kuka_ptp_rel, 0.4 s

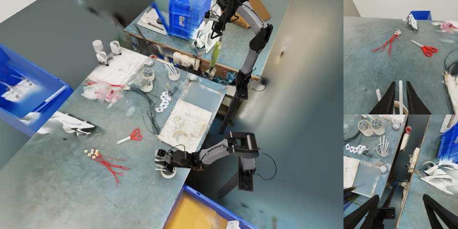R joints -41 89 110 -90 -17 -36, 268 -476 305, 46 1 -89, -3 -100 -2, 92. L joints 8 106 49 32 12 5, 490 346 87, 89 -9 -44, -10 -100 0, 23. Camera 364 702 1161, 8 -52 -85, -99 -15 0

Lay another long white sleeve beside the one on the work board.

L: PTP_REL {A1 -0.07, A2 -0.05, A3 -0.12, A4 0.08, A5 -0.09, A6 -0.06}
L: GRIP(21.7)
